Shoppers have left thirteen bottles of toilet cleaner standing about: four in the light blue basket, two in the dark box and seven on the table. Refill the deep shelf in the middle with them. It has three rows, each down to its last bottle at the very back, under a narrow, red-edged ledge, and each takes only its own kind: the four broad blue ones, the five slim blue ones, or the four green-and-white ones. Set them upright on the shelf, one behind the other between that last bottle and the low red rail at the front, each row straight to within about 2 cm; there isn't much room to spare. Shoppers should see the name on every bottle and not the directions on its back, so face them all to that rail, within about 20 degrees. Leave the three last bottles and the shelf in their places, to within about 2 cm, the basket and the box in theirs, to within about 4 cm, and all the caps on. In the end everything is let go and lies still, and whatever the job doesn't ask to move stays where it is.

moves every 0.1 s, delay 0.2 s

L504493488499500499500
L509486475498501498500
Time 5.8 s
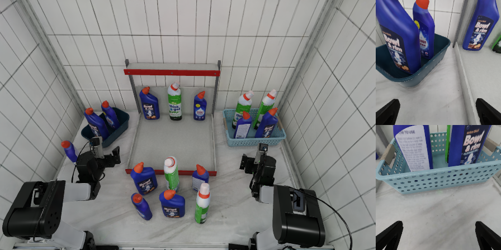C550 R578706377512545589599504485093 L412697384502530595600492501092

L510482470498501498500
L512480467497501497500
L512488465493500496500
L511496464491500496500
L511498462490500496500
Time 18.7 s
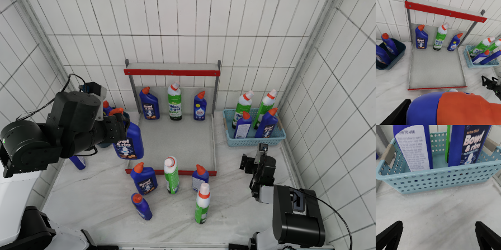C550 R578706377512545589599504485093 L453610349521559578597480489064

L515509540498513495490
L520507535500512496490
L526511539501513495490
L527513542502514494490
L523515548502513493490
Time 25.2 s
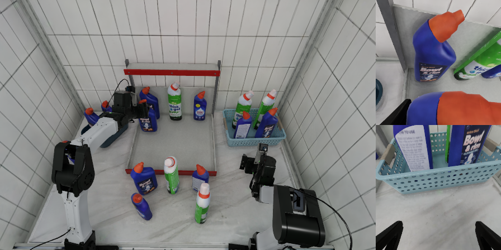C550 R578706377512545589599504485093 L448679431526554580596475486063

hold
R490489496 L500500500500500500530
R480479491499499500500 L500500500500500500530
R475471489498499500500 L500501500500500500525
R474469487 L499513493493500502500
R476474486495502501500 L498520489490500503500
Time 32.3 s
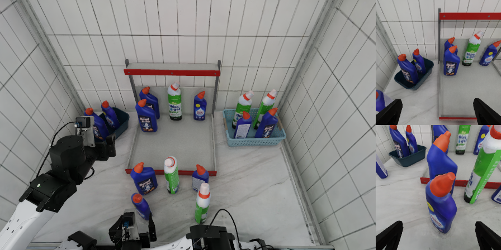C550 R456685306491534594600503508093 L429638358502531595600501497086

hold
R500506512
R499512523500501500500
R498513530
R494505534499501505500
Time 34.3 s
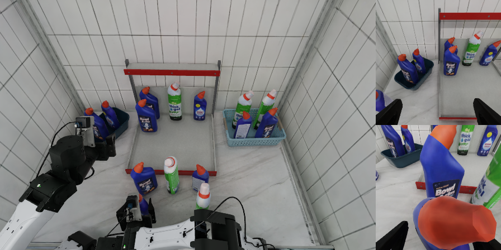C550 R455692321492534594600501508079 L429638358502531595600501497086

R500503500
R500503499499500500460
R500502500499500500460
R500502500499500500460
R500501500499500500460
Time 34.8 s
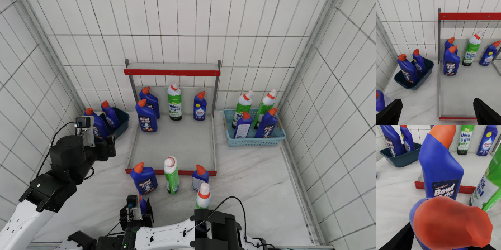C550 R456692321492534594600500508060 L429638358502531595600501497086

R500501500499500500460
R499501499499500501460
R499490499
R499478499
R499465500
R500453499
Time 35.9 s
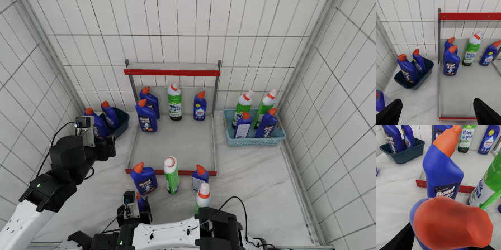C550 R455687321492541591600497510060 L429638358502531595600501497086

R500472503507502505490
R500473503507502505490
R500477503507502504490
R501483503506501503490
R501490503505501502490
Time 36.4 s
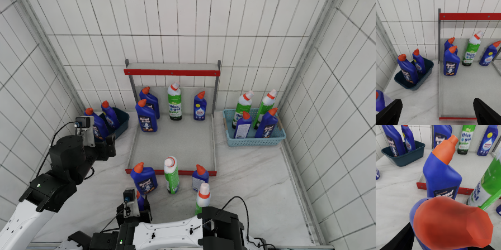C550 R455683321492539592600500509060 L429638358502531595600501497086

R500495502503501501490
hold
R499503500
R499503500
R499504500
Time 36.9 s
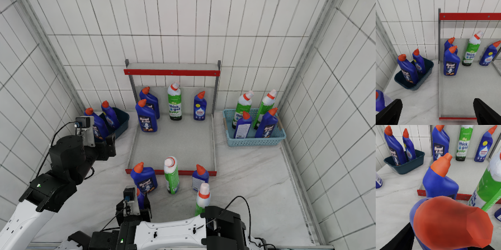C550 R456679322492535593600501508059 L429638358502531595600501497086

R499503500
R499504499
R499503499
R499503500
R499503500
R499504500
R499504499
R508489500500498499490
R517474500499497499490
R531457501499494498490
R541441501499492500490
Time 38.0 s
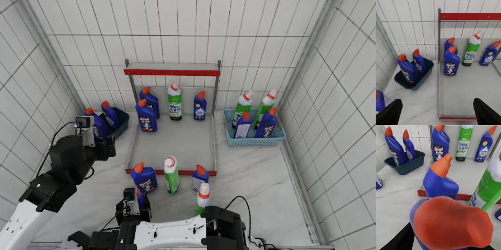C550 R457679322492535593600500508059 L429638358502531595600501497086

R547435502498491500490
R546439503497490500490
R543449506497489497490
R542457507496488495490
R539460511496486495490
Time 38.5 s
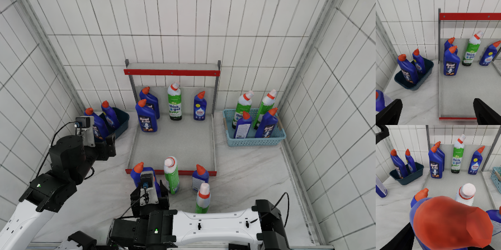C550 R475652323484533593599503516059 L429638358502531595600501497086

R537459514496485496490
R535461520497484496490
R531462525497483497490
R519471527498482498490
R507477527498480500490
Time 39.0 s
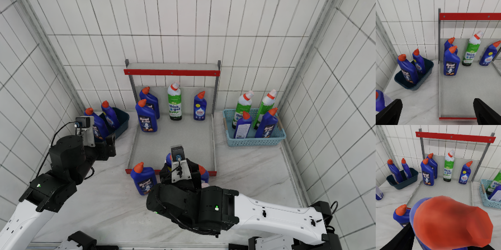C550 R497633332480535591597498522059 L429638358502531595600501497086

R497477525499479503490
R487480515500480505490
R484479517502480508490
R484477523503479510490
R488474532504480512490
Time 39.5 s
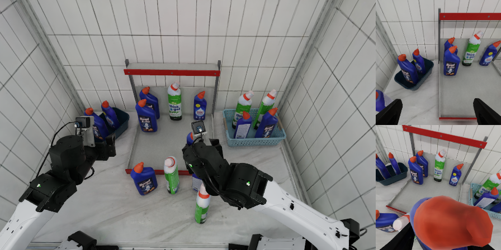C550 R508632344478543588595490529059 L429638358502531595600501497086

R485474523505482512490
R477476522507480512490
R472479527507478512490
R475481537508479512490
R476480529509482512490
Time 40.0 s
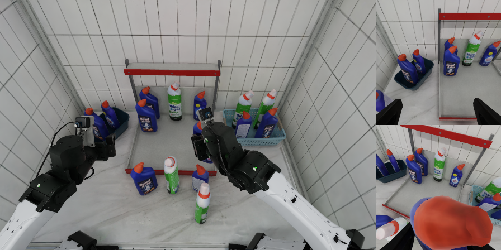C550 R513632356472546584593493535059 L429638358502531595600501497086

R473480527510481512490
R473481529511480512490
R475486537511480512490
R477486530511483511490
R475488528511482510490
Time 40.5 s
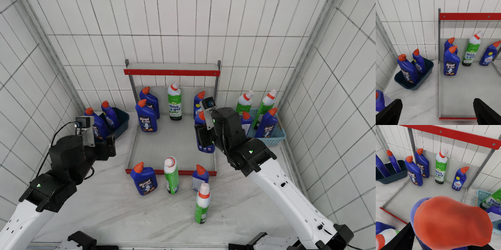C550 R516637370467548581592496539059 L429638358502531595600501497086

R474488529512481511490
R475490536513481511490
R478486529513483510490
R478488529513483510490
R476487529514482510490
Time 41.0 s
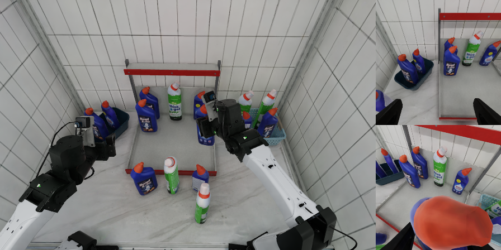C550 R517645383463549579590498543059 L429638358502531595600501497086

R476490535514481510490
R478486527514483510490
R479486527514483509490
R478481529516483510490
R477483535516482510490
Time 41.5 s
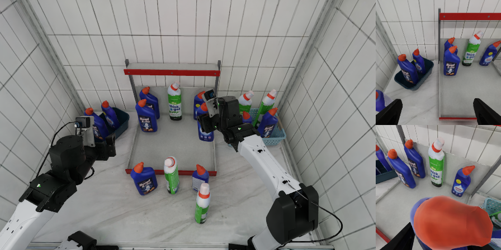C550 R518654394460551576588500547059 L429638358502531595600501497086

R478478528516483510490
R479476528517483510490
R479473529518483510490
R478474537519482511490
R479472529518483510490
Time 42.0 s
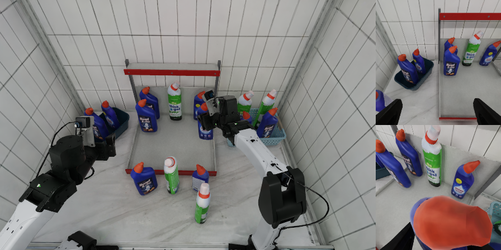C550 R518664405456551574586502551059 L429638358502531595600501497086

R480477528517483509490
R479478527517483509490
R478479534517482510490
R479475526517483509490
R481479526516483509490
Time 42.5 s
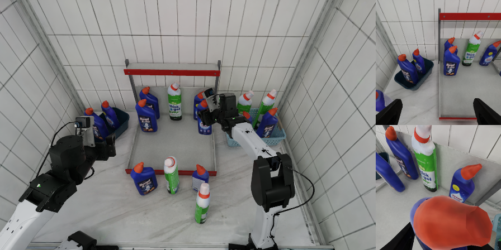C550 R519672418452549572584503554059 L429638358502531595600501497086

R481481526516483509490
R479480529517483509490
R481487527517483508490
R481491524516483508490
R480482516516483508490
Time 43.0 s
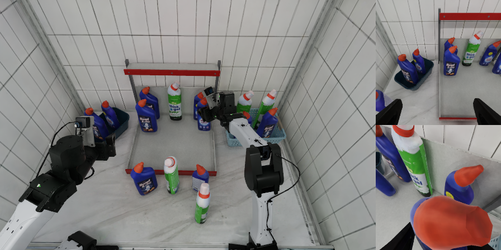C550 R520680429449548571582504556059 L429638358502531595600501497086

R480471509516484508490
R480461502516485508490
R479455501517485509490
R479456501517486509490
R480457500517486508490
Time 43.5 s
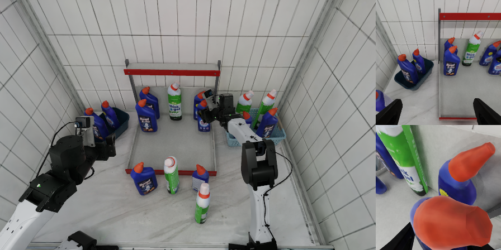C550 R520687433448549570581504558059 L429638358502531595600501497086

R481460500515487508490
R483465499513488507490
R486469498511490506490
R489476498509492505490
R492483497506494503490
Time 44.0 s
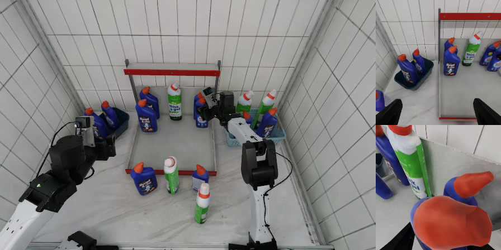C550 R517681434441540570577502564059 L429638358502531595600501497086

R495498498504496502490
R498511498
R500519499
R501528498
R502532498496501499490
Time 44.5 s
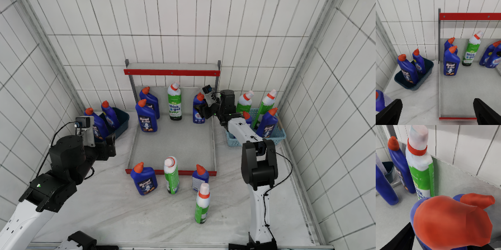C550 R514677434435532569573499569059 L429638358502531595600501497086

R502532499496502499490
R502532499496502499490
R502534499495502499490
R502535500494502499490
R502537500494502499490
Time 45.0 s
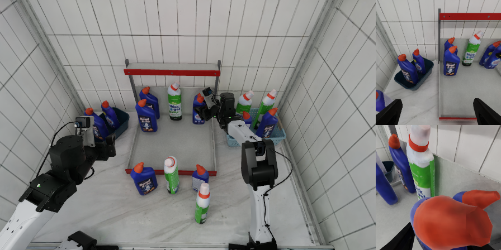C550 R514679434435530569572498569059 L429638358502531595600501497086

R502538500494502499490
R502539499493502499490
R502539499492502499490
R502537499492502499490
R502535499492502499460
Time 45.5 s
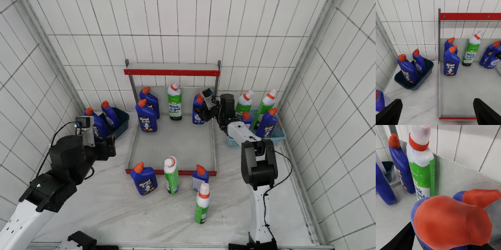C550 R514680434435529570572497569057 L429638358502531595600501497086

R502535499493502498460
R502535499492502498460
R502533499492502499490
R502523500494502499490
R502511500497501499490
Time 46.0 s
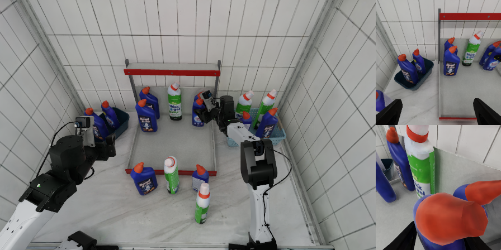C550 R514686434435532569573499569055 L429638358502531595600501497086

R501501500
hold
R501501500
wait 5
R501501499499500500521 L508510492499499498506
R501501499499500500521 L515521485499497495506
R500501499499500500519 L516526482499496495500
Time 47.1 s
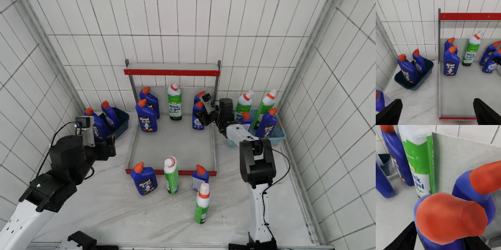C550 R514688434435534569573500568056 L430638358503531595600500497088

R500503498 L512533482498492494500
R500504498 L509532482499489493500
R500504498 L511534481499488492500
R505501493 L509534480500487492500
R510499488 L507534480500486492500
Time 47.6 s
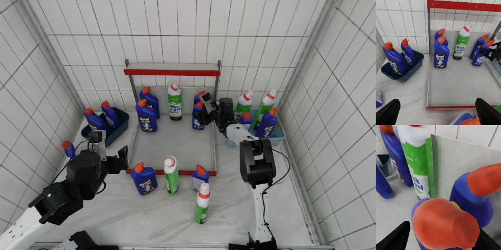C550 R515688434436533569573500568074 L442649349508533594600493494091

R514497484 L506534480500485493500
R520491476 L505535480500485493500
R523486469 L505537481500485494500
R518487471501497500500 L500533485500486496500
R514489467502493500500 L497529487501487497500
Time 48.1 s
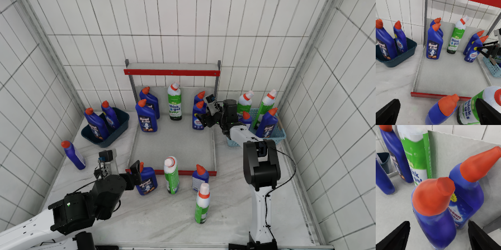C550 R521687428438536569575502566074 L451660340506534594598481501091

R509494462502490500500 L496526488501488497500
R508500455500488500500 L498526486502489497500
R507500452501487500500 L499527487502490498500
R505499451501486500500 L498526488502490499500
R504501450501485500500 L497523489503491499500
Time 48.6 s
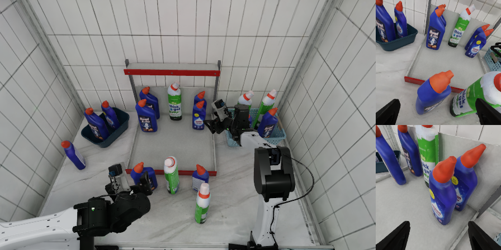C550 R528683415433535566571501571074 L457670334501536593596475509091

R503503449500484500500 L493514493503492500500
R503505447499484500500 L490505497504494501500
R503507446498484500500 L488498500504495502500
R502508445498483500500 L489496501505497504500
R502509444497483500500 L490496501504497505500
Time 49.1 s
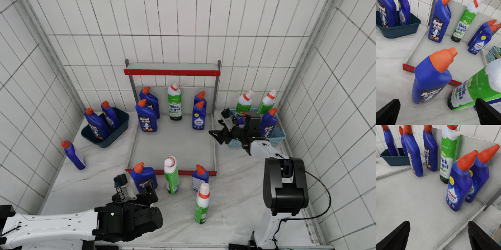C550 R532681397425534557560499580074 L458676331497538593594470515092

R501510444497483500500 L491496501504498505500
R500511442496483501500 L492498500503498505500
R499511440496483501500 L495499500502499504500
R499511440495483502500 L497500500501500503500
R496511439495484502500
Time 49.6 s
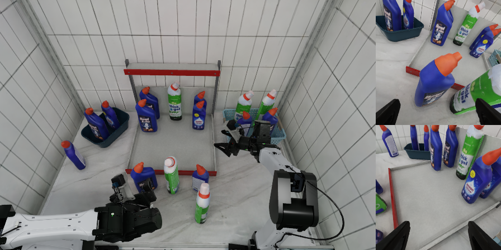C550 R535681380418536545547496588074 L456675331494535594595472516092

R493511438494484503500
R490512437494484503500
R487511440494485504500
R485510445494486504500
R485508451493488504500
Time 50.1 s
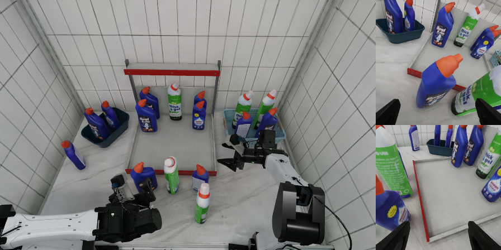C550 R535683362413538532532495595074 L456675332494534594595472516092

R486506458494490504500
R489505468494492505500
R488505471493493505500
R488505474493494505500
R487505474493494505500
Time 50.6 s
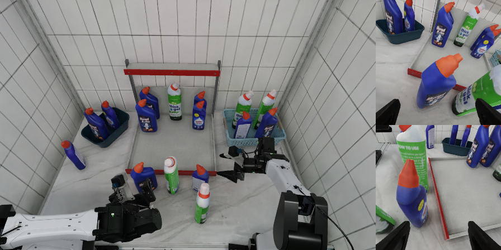C550 R533684353411539524524494597074 L456675332494534594595473516092

R488503475493495505500
R489503477493495505500
R490503477493495505500
R490504477493495505500
R490504478493496505500
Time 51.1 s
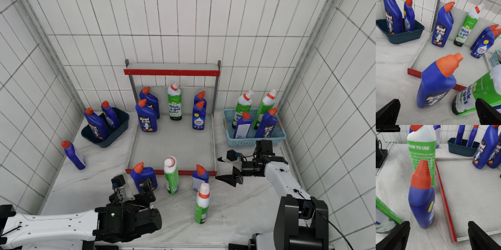C550 R530684348410539521520494598074 L456676332494534594595473516092

R491503481493496505500
R492502484493497505500
R494502487493497505500
R494502487493497505500
R494502487493497505500
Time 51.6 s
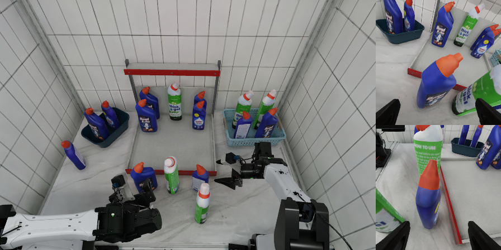C550 R529685346410539519519494598074 L456675332494534594595473516092

R494502487493498505500
R495502489494498505500
R496502492495499503500
R498501496497499502500
R499501498
